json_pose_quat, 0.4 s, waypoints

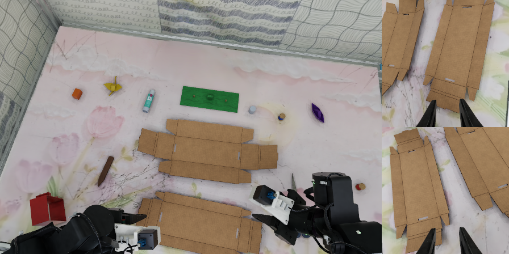R 216 -153 98, 13 63 -76, 95 -30 -9, 30. L 142 122 101, 32 -56 -76, -95 -20 -25, 30. Camera 150 12 767, 35 4 -94, 15 -99 1
{"right": {"position": [0.216, -0.153, 0.098], "rotation": [0.236, -0.766, -0.543, -0.250], "gripper": 0.030}, "left": {"position": [0.142, 0.122, 0.101], "rotation": [0.109, 0.703, -0.622, 0.327], "gripper": 0.030}}

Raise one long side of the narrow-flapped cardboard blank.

{"right": {"position": [0.173, -0.127, 0.099], "rotation": [0.284, -0.703, -0.629, -0.169]}, "left": {"position": [0.105, 0.105, 0.102], "rotation": [0.107, 0.641, -0.713, 0.261]}}
